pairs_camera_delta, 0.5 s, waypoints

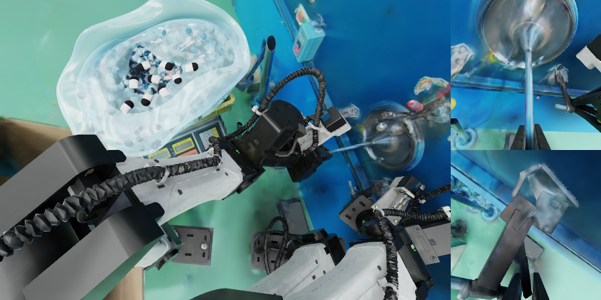R 319 134 511, 37 -11 92, 75 63 -22, 11. L 213 9 469, 92 4 40, 21 80 -56, 8. Camera 1071, -4 -32 -95

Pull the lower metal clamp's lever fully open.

R: position x=-12 y=+5 z=+2 rotation rx=+1.9 ry=-3.9 rz=+9.9 grip=-11 | L: position x=-5 y=-1 z=-24 rotation rx=+2.6 ry=+4.8 rz=+1.6 grip=-8
